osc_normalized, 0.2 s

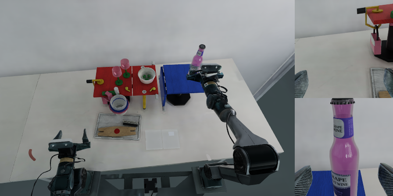R 436 -274 313, 99 3 -16, 3 -100 0, 89. L 181 326 174, 97 10 -23, 7 -99 -11, 100. Camera -123 11 916, 54 -3 -84, -4 -100 1

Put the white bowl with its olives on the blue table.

[-0.088, 0.187, -0.052, 0.074, 0.129, 0.117, -1.00, 0.000, 0.000, 0.000, 0.000, 0.000, 0.000, -1.00]
